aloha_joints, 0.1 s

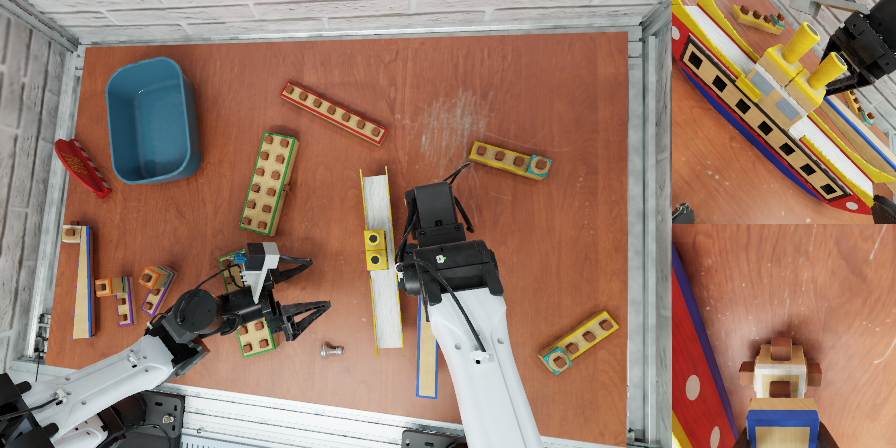R joints 13 102 70 -57 0 12, 311 -230 69, 1 1 -100, 2 -100 -1, 31. L joints -43 110 31 60 23 -32, 269 -43 83, 37 -88 -30, -63 -48 62, 93. Camera 318 -181 696, 9 17 -98, 7 -98 -17
[-0.750, 1.911, 0.542, 1.039, 0.400, -0.565, 0.99, 0.231, 1.780, 1.228, -0.999, 0.000, 0.209, 0.33]

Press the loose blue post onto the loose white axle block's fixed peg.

[-0.750, 1.911, 0.542, 1.039, 0.400, -0.565, 1.00, 0.235, 1.782, 1.204, -0.976, -0.001, 0.213, 0.00]
